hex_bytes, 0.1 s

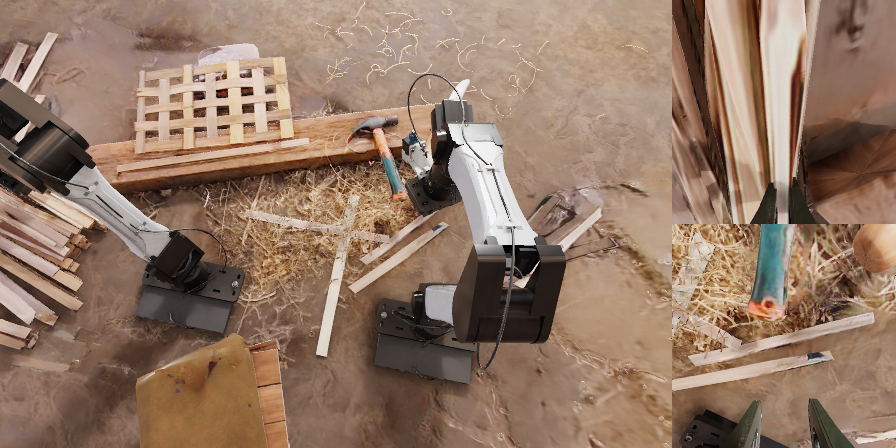R 190 751 381, -4 100 9, 91 0 41, 35. L -599 815 446, 0 100 0, 47 0 88, 9. Camera 872, 2 91 41, 100 -2 0

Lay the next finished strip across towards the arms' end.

7BC8AA7F77E58218AF9B67FF7FE788809803800FFF
